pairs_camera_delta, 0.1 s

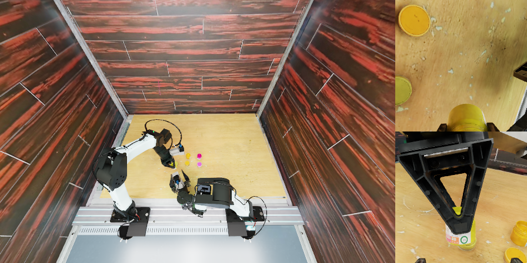R -120 250 819, -37 -69 62, 92 -37 14, 62. L -150 205 847, 40 75 53, 33 42 -84, 30. Camera 884, 0 -62 -79

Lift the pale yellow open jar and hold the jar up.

R: position x=+0 y=+0 z=+0 grip=+1 | L: position x=+8 y=+11 z=-15 rotation rx=-0.9 ry=+1.0 rz=-0.2 grip=-12
